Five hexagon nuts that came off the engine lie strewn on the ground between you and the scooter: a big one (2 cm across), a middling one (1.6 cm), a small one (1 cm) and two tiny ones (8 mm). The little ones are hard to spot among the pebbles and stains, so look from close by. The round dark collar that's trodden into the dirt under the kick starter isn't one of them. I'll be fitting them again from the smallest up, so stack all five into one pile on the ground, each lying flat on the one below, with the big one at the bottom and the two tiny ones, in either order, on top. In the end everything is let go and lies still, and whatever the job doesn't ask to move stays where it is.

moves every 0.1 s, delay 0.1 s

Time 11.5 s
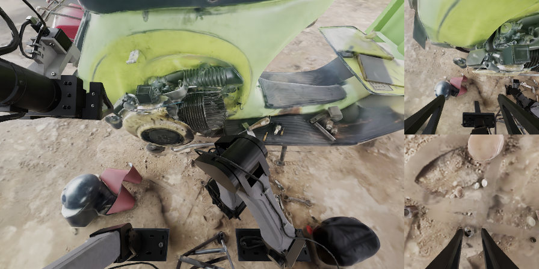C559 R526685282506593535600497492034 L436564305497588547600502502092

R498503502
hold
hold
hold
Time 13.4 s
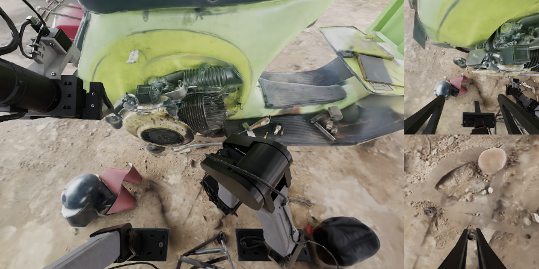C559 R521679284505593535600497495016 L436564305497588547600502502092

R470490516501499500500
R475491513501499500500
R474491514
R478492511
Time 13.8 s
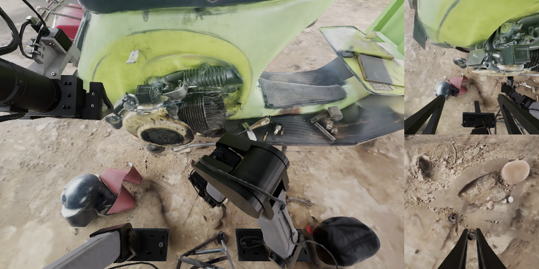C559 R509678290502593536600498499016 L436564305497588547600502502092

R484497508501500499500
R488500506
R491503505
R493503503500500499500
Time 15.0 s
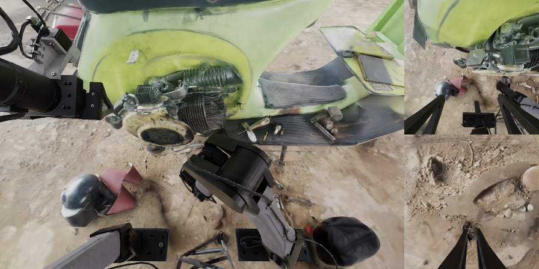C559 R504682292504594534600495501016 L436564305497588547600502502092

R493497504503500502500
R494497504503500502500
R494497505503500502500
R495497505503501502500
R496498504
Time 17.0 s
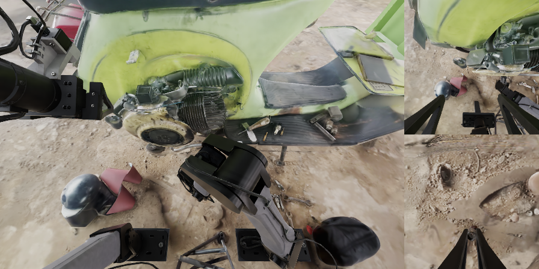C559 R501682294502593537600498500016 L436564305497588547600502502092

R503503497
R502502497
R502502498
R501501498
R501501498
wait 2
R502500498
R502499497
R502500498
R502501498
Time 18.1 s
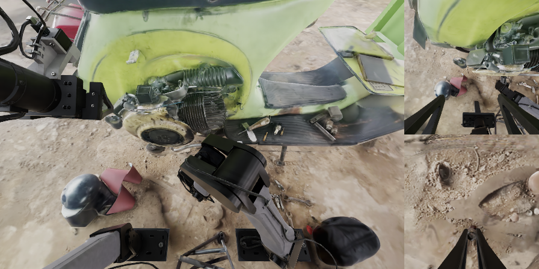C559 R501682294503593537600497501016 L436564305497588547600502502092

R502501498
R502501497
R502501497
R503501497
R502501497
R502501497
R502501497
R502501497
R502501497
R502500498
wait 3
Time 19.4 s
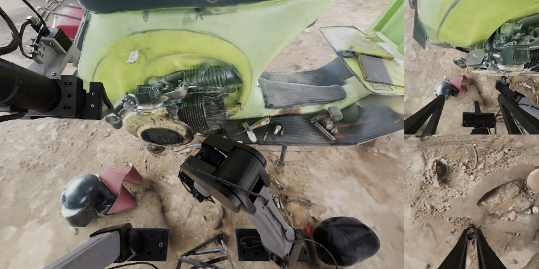C559 R502683293503593536600496501016 L436564305497588547600502502092

hold
R499500501500500500525
R499500501500500500525
R499499501500500500516
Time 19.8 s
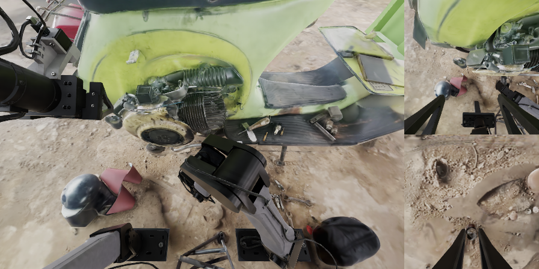C559 R502683293503593536600496501032 L436564305497588547600502502092

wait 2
R498499501
R498492502
R498484502
R498476502
R497468503
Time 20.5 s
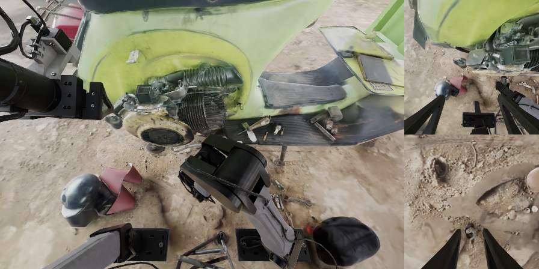C559 R502681293504594535600496501040 L436564305497588547600502502092

R488470502502497501500
R482478499502493500500
R474488496502486499500
R466491499504480500500
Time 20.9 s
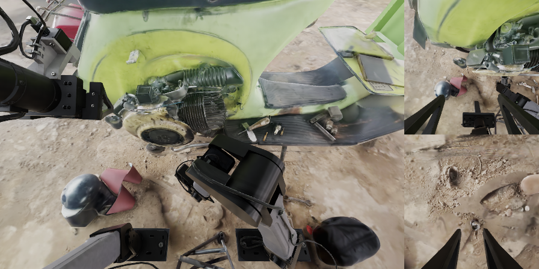C559 R499676292502593536600496505040 L436564305497588547600502502092

R459492505506477503500
R457495506506475503500
R455498508506473504500
R453500509506472505500
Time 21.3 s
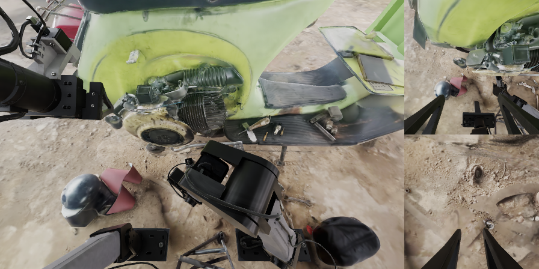C559 R490675291494592538596495527040 L436564305497588547600502502092

R453500510506472505500
R451500510506472506500
R449499511505471507500
R449498511505471508500
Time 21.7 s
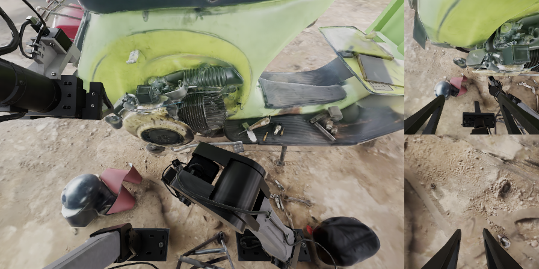C559 R477677292481591536584496554040 L436564305497588547600502502092

R450498512505470508500
R450498513505470508500
R451499515505471508500
R454499514504472509500
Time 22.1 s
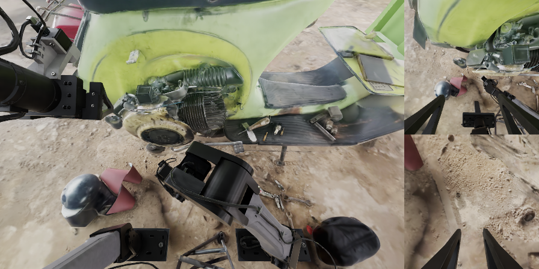C559 R465678294468590531566498575040 L436564305497588547600502502092

R465498513503479508500
R472499513503483507500
R475501513503486507500
R476502512502488506500
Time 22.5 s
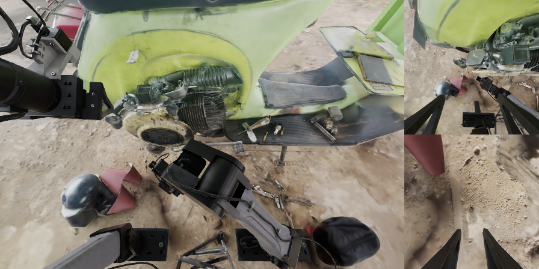C559 R457680295460588525550499586040 L436564305497588547600502502092

R479502512502490506500
R482500511502493506500
R485500510501495505500
R486502510501497505500
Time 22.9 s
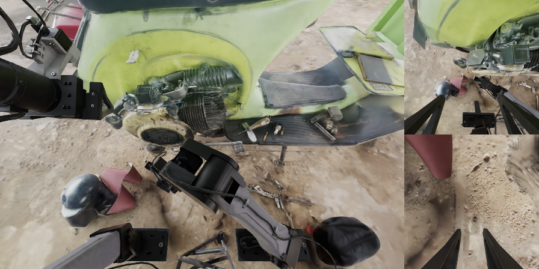C559 R453681296456587522543499590040 L436564305497588547600502502092

R486503511501499505500
R487503511501500504500
R489501511501500504500
R490498510501500504500
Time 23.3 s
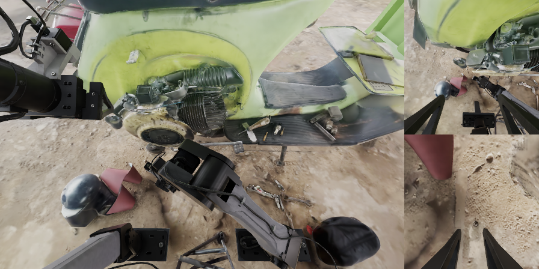C559 R452683297456587521542499591040 L436564305497588547600502502092

R491497509501500504500
R492498508501500504500
R493498508501500504500
R493498508501500504500
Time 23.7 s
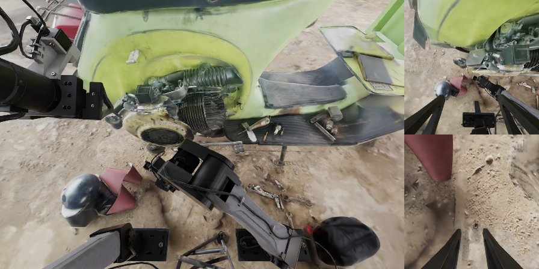C559 R451683297455587521542499591040 L436564305497588547600502502092

R493497508501500504500
R494496507501500504500
R494496505501500503500
R496497502
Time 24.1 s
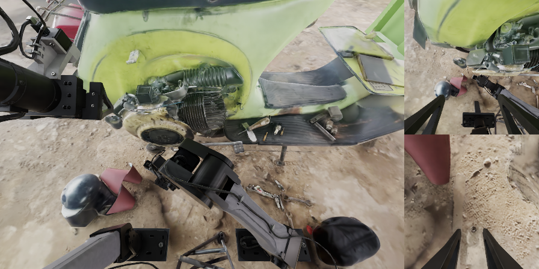C559 R450683299454586521542500591040 L436564305497588547600502502092

R498499500
hold
hold
hold
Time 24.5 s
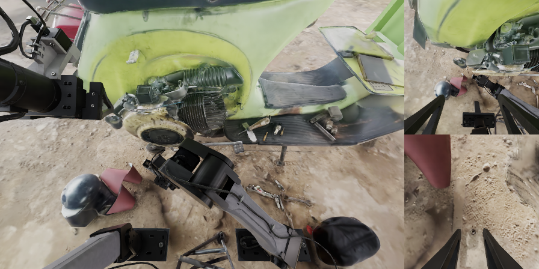C559 R449682299452585522542500591040 L436564305497588547600502502092

R501501499
R502504500500500499486
R502506501499500499486
R502508501499500499492
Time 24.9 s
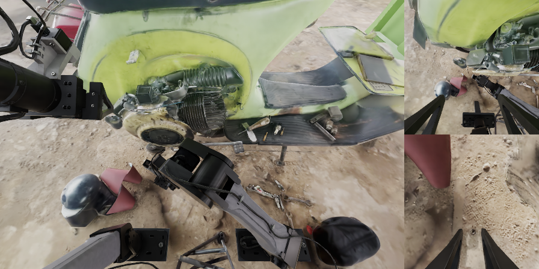C559 R449683299452585522542500591031 L436564305497588547600502502092

R501507502
R500503503
R499500503
R499499503
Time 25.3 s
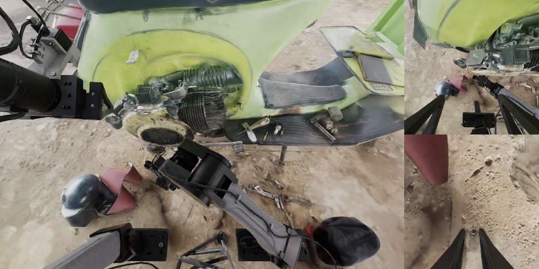C559 R450685299453586521542501591027 L436564305497588547600502502092

R500499503
R500499502
R500499502
R499499502
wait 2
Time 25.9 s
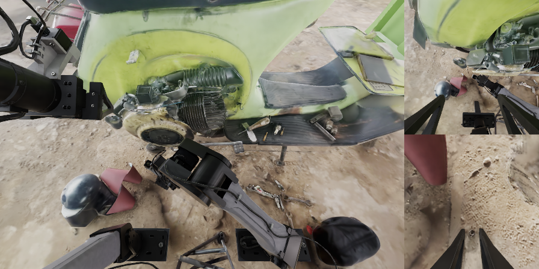C559 R450685300453586521542501591027 L436564305497588547600502502092

hold
hold
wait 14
R501501499500500499480
R501501499500500499480
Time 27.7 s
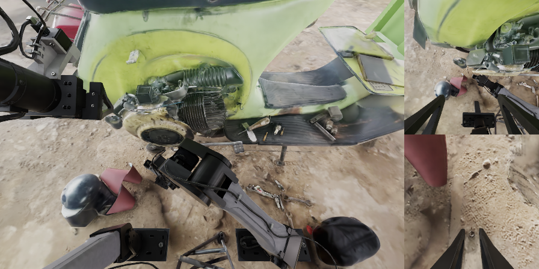C559 R449685300453585521542501591021 L436564305497588547600502502092

R501501499500500499491
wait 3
R505490498
R508480496
R513469494
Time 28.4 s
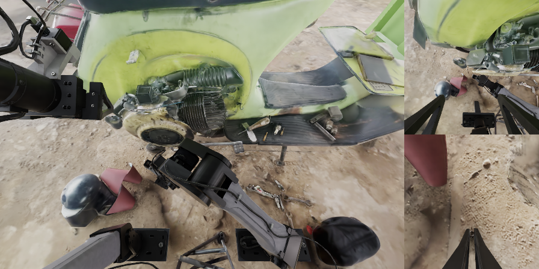C559 R450685300453586521542501591010 L436564305497588547600502502092

R515459493
R515457498
R515461502503501504500
R527473501502501503500
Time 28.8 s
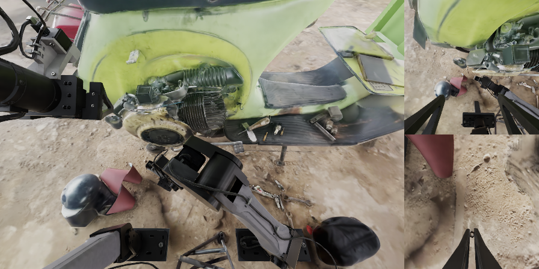C559 R456678297455587520542501591010 L436564305497588547600502502092

R536481498502500503500
R528482500502499505500
R524478502504499507500
R521475505505498509500
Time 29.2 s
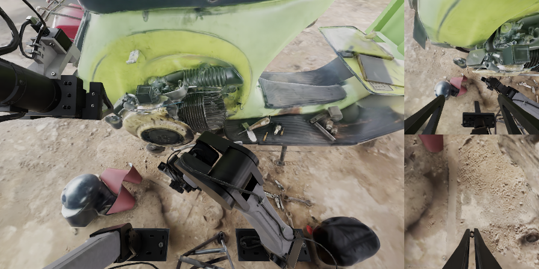C559 R471679294460590517544502590010 L436564305497588547600502502092

R522475504506498509500
R524477505506498509500
R526479504506498509500
R524479503506497509500
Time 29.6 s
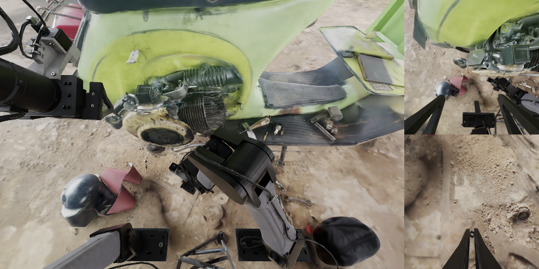C559 R482678292459590517544503590010 L436564305497588547600502502092

R523480504506497509500
R518480505506497509500
R515481505506497508500
R509481506506497508500
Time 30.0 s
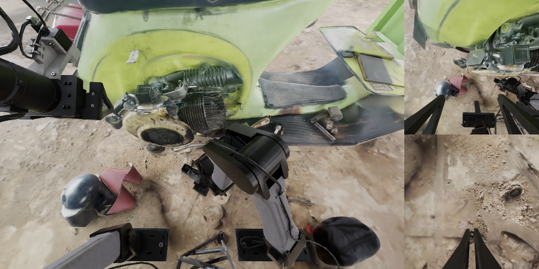C559 R495678291458589517545504589010 L436564305497588547600502502092

R505484506506496507500
R503486505506497507500
R502488504506497506500
R502490502505498506500
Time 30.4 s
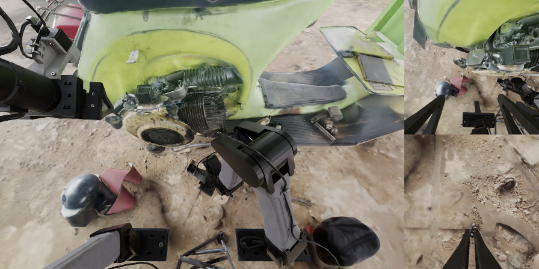C559 R499678291456588518544504590010 L436564305497588547600502502092

R501491502504498505500
R500495501503498504500
R499499500502498504500
R499503498502499503500
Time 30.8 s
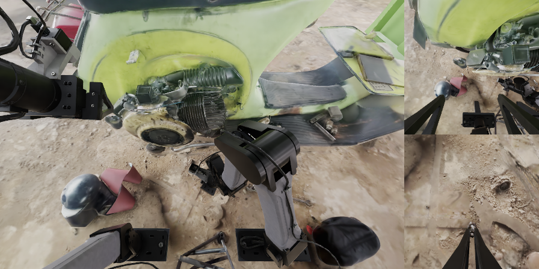C559 R500677293454587520543502590010 L436564305497588547600502502092

R500503497501499503500
R498499499501499503500
R497496501502499503500
R497495501502499503500
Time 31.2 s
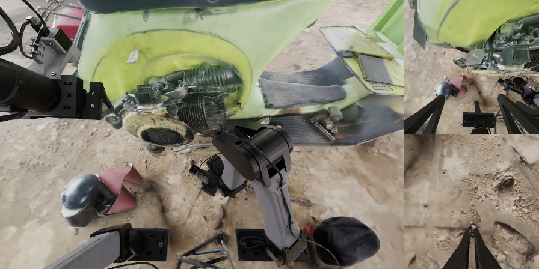C559 R500679292454587519542503590010 L436564305497588547600502502092

R497495501502499503500
R497495500501500503500
R498496499
R500497498
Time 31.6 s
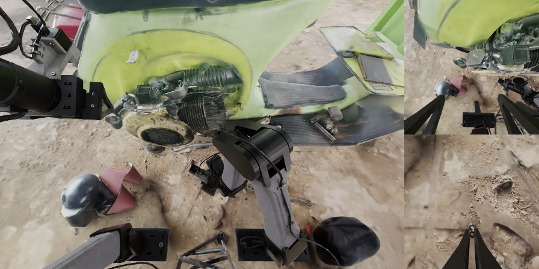C559 R499679292453586520542502591010 L436564305497588547600502502092

R500498498
R500498500
R499498501
hold
